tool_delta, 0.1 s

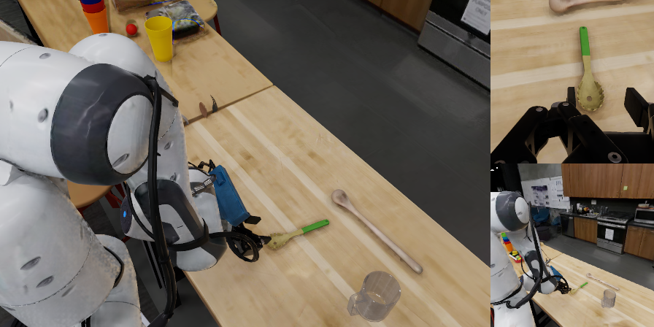R 37 834 523, 73 61 29, 37 0 -93, 56. Camera 919, 0 75 66, 100 0 0

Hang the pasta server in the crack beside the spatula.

R491499519501499500501
